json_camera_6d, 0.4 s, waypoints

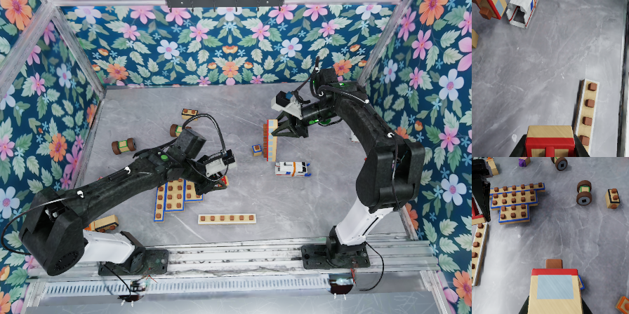R 123 -88 810, -81 28 52, 6 -84 54, 32. L -43 75 807, 64 31 70, 24 78 -58, 32. Camera 877, 1 -51 -86
{"right": {"position": [0.123, -0.088, 0.810], "rotation": [-0.588, -0.466, -0.661, 0.061, -0.840, 0.539], "gripper": 0.032}, "left": {"position": [-0.043, 0.075, 0.807], "rotation": [0.725, -0.540, -0.427, 0.242, 0.780, -0.577], "gripper": 0.032}}

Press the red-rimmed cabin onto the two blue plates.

{"right": {"position": [0.122, -0.091, 0.806], "rotation": [-0.579, -0.455, -0.677, 0.052, -0.849, 0.526], "gripper": 0.000}, "left": {"position": [-0.070, 0.133, 0.831], "rotation": [0.936, -0.314, -0.160, 0.181, 0.817, -0.548], "gripper": 0.000}}
